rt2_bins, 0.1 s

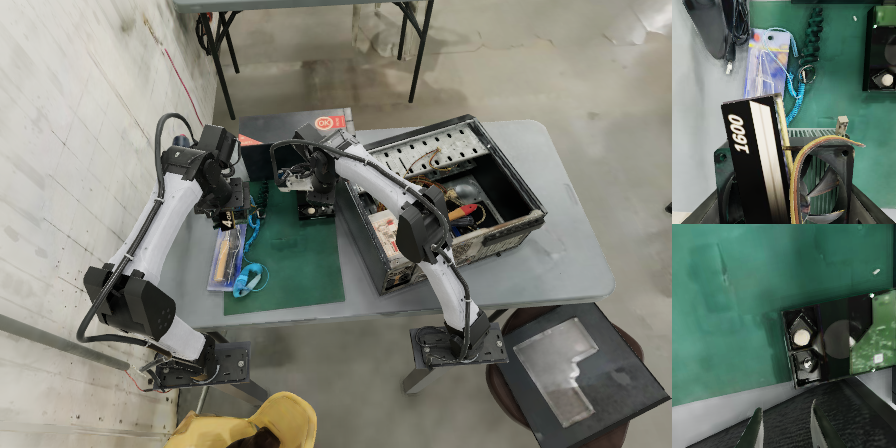R 378 17 127, 14 21 -97, 98 -14 11, 28. L 319 222 219, 30 2 -95, 5 -100 -1, 75. Camera -187 -2 979, 50 -3 -87, -7 -100 -1

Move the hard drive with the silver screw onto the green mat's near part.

0 130 128 125 128 128 133 177 128 128 128 128 128 128 66
